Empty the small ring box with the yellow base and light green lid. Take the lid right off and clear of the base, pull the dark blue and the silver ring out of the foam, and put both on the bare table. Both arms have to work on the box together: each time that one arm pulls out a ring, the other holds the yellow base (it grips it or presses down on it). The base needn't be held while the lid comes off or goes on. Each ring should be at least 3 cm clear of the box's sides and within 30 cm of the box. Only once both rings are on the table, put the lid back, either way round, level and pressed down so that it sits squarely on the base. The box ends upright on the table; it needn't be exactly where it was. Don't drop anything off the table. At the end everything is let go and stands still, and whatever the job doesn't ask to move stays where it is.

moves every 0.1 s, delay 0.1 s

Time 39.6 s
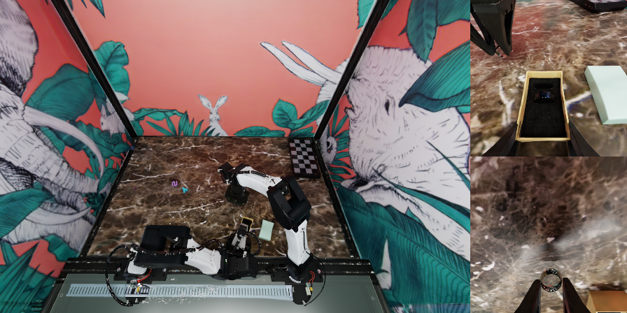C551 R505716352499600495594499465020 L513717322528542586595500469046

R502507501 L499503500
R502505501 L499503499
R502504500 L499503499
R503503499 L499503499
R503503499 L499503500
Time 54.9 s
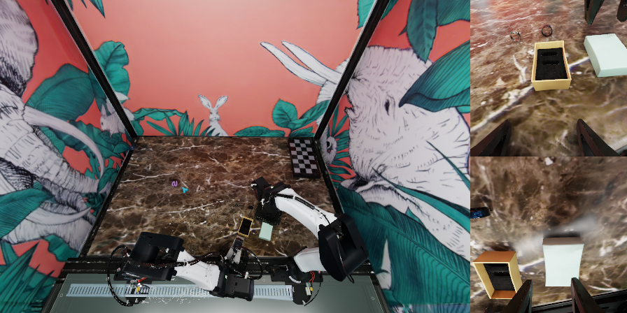C551 R537708327500600497595499469037 L506717309525548584594508467070

R505498489 L510468501504498489500
R505497490 L510469501504498489500
R504497491 L510468501504498489500
R504497492502499500500 L509469501504498490500
R503496494 L509469501505498490500
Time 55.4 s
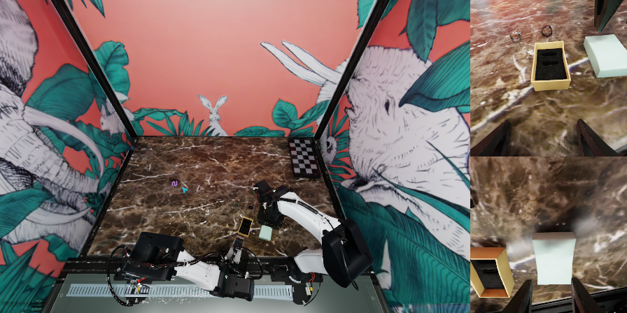C551 R538709324501600497595498469037 L507717309525548584594508468070

R501496497 L509469501505499490500
R500495498 L508470501504499490500
R500495498 L508470501504499490500
R499495498 L508470501504499490500
R499495497 L508470501504499490500
R499495497 L508470501504499490500
R500495498 L508470501504499490500
R500495498 L508470501504499490500
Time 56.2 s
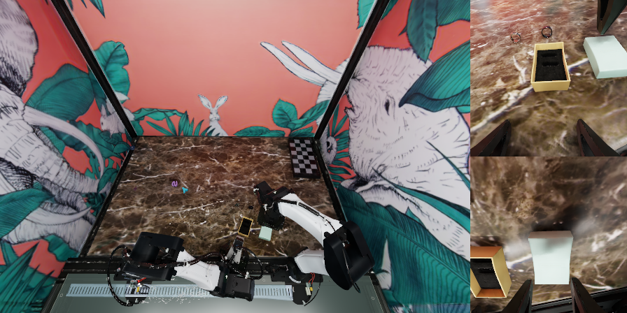C551 R539709324501600497595498470037 L507716309525548584594507468070

R500495498 L507474501504499491500
R500495498 L505483500503499494500
R500495498 L502493500502499498500
R500495498 L501497500
R500496498 L502497500
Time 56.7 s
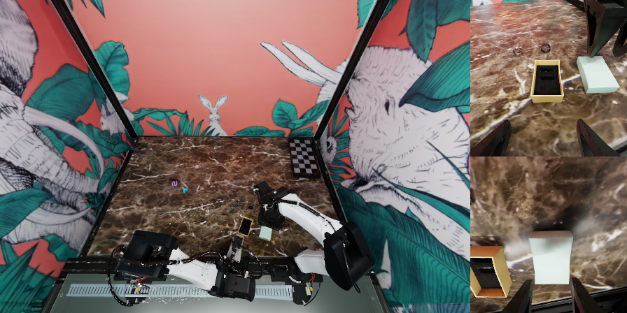C551 R539708324500600498595499470037 L508710309528543586595501469070

R500498498 L502498499
L501498499
hold
hold
R500501499500500500539
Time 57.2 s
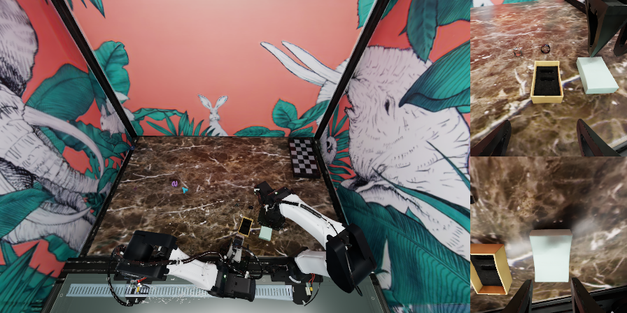C551 R539708324500600498595499470037 L508709309528543586595501469070

R500502499500500500539
R500505499500500500520
R499508499
R498512501
R497515503
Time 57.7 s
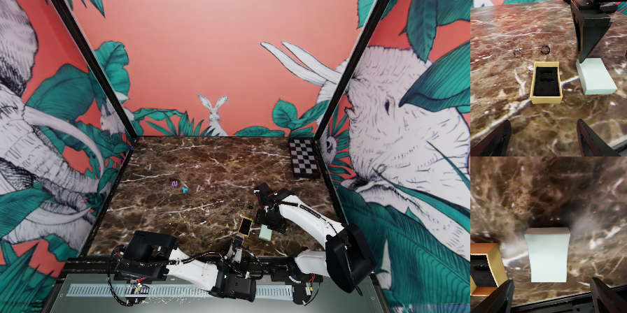C551 R539710322501600497596498471075 L509709309527543586595501469070

R496517504
R496517505
R496513506
R496511506
R496510506
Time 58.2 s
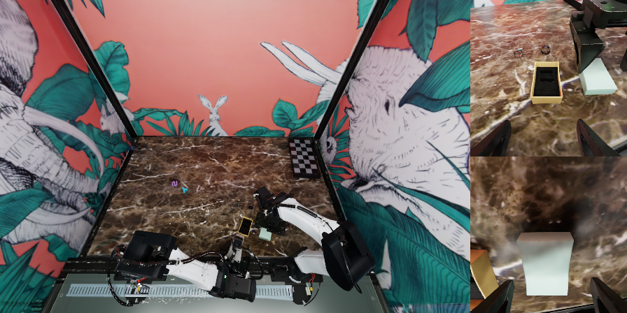C551 R539715322501600498596499471075 L509709309527543586595501469070

R497511505
R497512504
R497512504
R498509504
R498506504
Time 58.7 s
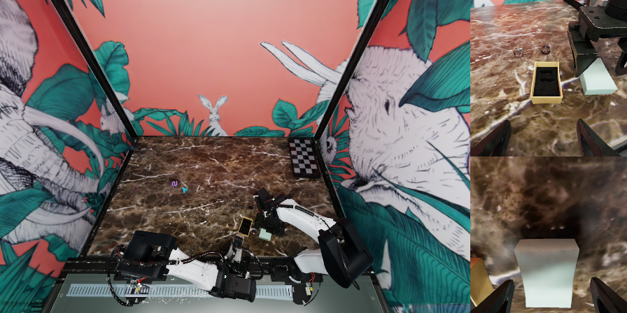C551 R539718322501600498596498471075 L509709309527543586595501469070

R497504504
R498504504
R498504503
R499504502
R499503502
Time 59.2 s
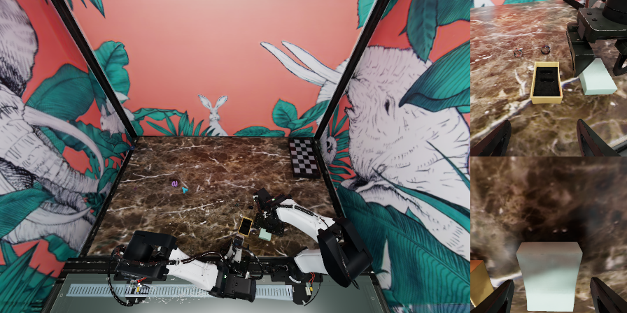C551 R539718323500600498596499471075 L509709309527543586595501469070

R499503502
R499503502
R499503502
R499503502
R499503502
R499502502
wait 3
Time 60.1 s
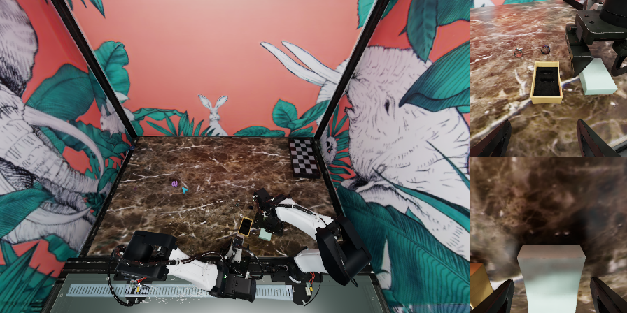C551 R538718323500600498596499471075 L509709309527543586595501469070

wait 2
R500500500500500500495
R500500500500500500495
R500500500500500500492
R500500500500500500492
R500500500500500500492
R500500500500500500492
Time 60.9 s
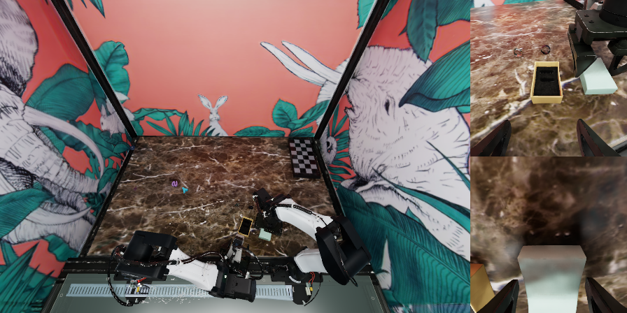C551 R538718323500600498596499471063 L509709309527543586595501469070

R500500500500500500492
R500500500500500500492
R500500500500500500492
R500500500500500500492
R500500500500500500492
